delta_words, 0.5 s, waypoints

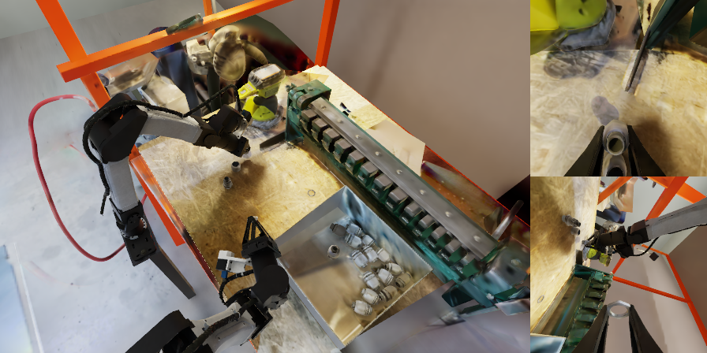R -22 671 315, -26 0 97, -36 -93 -9, 25. L -66 815 673, 43 79 44, 81 -12 -58, 27. Camera 875, 1 83 56, 100 -1 0

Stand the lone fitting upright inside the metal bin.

R tipaway 0 close 25 L right 6 up 42 near 81 tipnear 19 ccw 4 tipright 18 close 27
